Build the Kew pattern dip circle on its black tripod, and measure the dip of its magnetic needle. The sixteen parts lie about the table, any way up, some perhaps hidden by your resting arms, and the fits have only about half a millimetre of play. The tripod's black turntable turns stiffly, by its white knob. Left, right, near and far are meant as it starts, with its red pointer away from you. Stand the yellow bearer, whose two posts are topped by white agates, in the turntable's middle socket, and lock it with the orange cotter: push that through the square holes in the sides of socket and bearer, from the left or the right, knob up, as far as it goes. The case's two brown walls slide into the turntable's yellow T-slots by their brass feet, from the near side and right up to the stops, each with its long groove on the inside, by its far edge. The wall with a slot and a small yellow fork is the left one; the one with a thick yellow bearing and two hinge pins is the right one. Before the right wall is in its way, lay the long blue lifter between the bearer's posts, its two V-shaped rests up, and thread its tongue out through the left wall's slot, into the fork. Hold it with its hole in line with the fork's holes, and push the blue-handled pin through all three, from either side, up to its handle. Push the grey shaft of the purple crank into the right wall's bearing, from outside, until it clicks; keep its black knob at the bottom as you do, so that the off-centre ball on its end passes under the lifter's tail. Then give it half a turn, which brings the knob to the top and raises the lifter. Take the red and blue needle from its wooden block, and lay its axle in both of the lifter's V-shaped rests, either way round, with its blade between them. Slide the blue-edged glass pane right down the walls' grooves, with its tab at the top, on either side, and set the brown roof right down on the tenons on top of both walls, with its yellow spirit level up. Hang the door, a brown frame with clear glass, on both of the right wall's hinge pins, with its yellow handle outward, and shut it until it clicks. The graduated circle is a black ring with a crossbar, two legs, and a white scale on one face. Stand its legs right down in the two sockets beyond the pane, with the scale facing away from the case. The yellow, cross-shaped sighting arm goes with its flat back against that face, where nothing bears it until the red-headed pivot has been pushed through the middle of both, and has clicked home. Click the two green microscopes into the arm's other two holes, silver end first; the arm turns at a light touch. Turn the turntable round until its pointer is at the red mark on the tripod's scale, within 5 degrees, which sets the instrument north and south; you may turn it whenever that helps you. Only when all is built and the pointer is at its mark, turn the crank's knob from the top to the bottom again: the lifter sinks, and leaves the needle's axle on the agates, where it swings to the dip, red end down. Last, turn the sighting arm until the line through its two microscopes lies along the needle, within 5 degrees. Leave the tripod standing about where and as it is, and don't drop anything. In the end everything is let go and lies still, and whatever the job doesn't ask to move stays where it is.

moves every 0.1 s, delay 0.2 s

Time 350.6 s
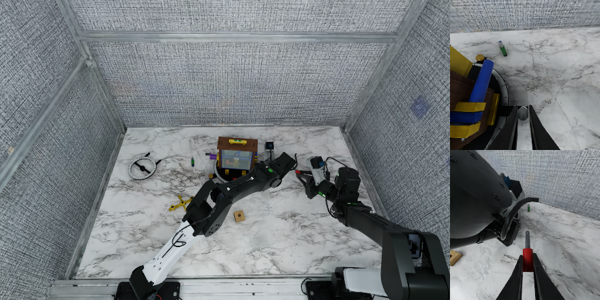C551 R567689374447537577583500556015 L541711396499565576600500501027

L497483485501497499500
L494481479
L488472467497497504488
L486461457496497504488
L480436449493494503493
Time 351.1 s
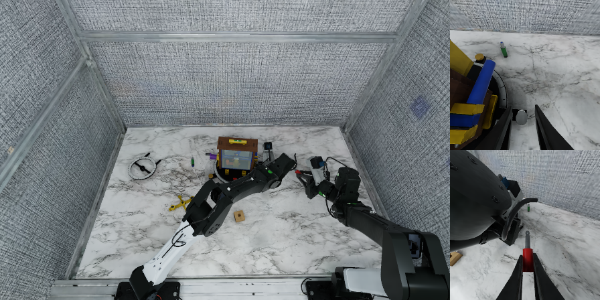C551 R567689374448537577583500556015 L541712396499564577600495505033

L474418444491491501500
L451418452487486499500
L430423461483482498500
L408449464479480501500
L394473468475480503500
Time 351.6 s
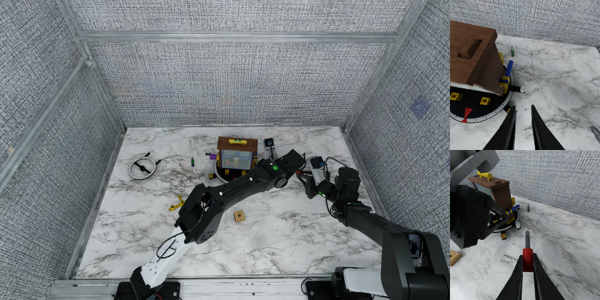C551 R567689374448537577583500556015 L539690382497568573599489513024

L389490469474481503500
L393498468475483502500
L401499475479485499500
L407498481482487496500
L408503486484488495500
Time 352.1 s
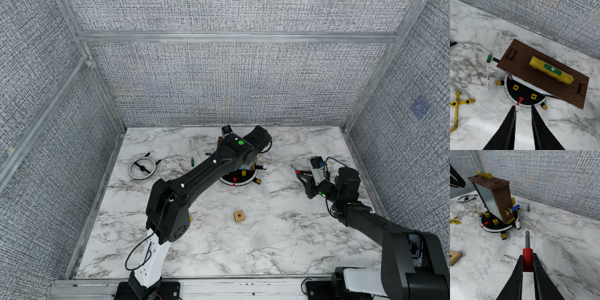C551 R567689374448537577583500556015 L503678380484582555590489542024

L408508487484488494500
L410515488484490494500
L414518490485491494500
L418530493484492494500
L421539495483492493500
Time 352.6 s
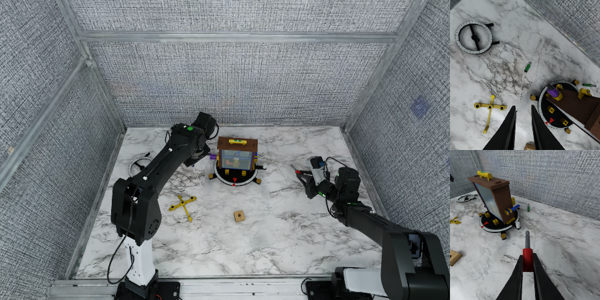C551 R567689374448537577583500556015 L464682384480590538574489566024

L428536502486493493500
L433536509488494493500
L448532509490496494500
L459523510493498495500
L472519505494500495500
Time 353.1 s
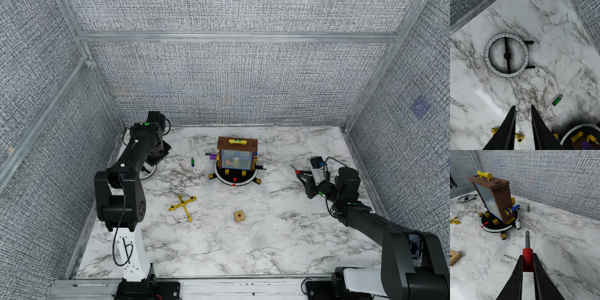C551 R567689374448537577583500556015 L428695391481595524557491581024

L480519502493502496500
L487519495491502496500
L491518490489502496500
L492514488489502496500
L493511487490501497500
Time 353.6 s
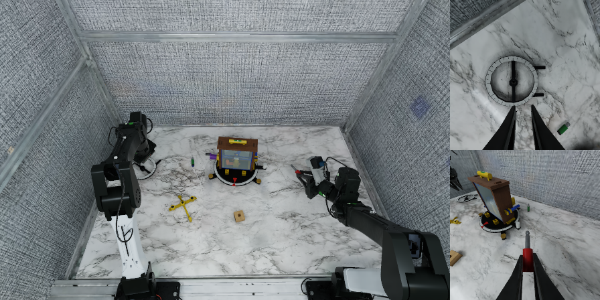C551 R567689374448537577583500556015 L414703398483596522552490585024

L502509478487503496500
L511509468483505496500
L514507468483506496500
L514505472485505497500
L512503476488504497500
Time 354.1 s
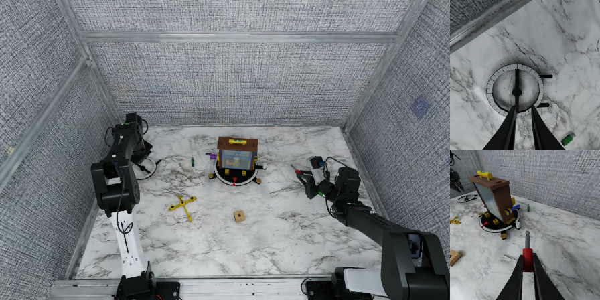C551 R567689374448537577583500556015 L410707399484597518550493586024

L511502477489504497500
L509501478490504497500
L510501478490504497500
L509501480491503497500
L507500483492502498500
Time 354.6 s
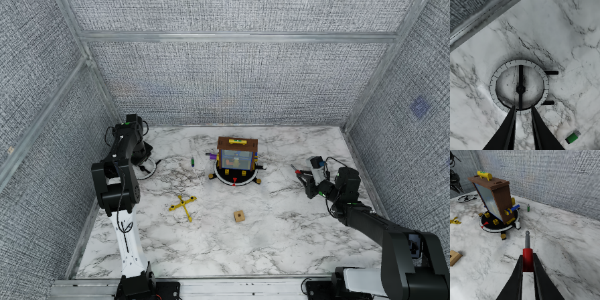C551 R567689374448537577583500556015 L410708396485598514552496586024

L506499487494501499500
L504498492497501499500
L502498496
L500497499
L499497500
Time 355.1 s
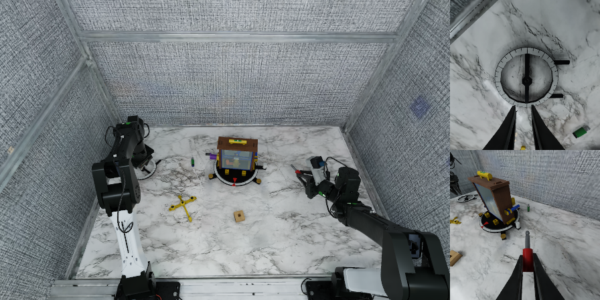C551 R567689374448537577583500556015 L412709392487599507554501584024

L499497501
L499497500
L499497500
L499498500
L499498499
L500498499
L500498500
L500498501
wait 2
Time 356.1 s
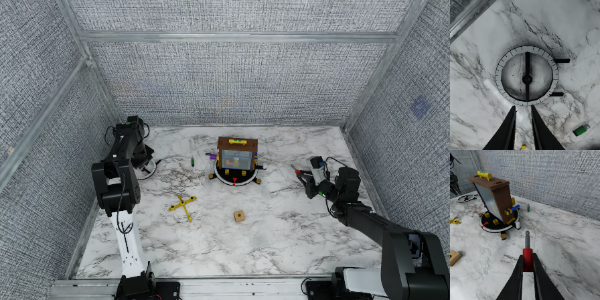C551 R567689374448537577583500556015 L412708392488599507554501584024

hold
L502508506500501502500
L505515510500502504500
L506526506497502503500
L505538500494502502500
L501544496492501501500
L498548494492500501500
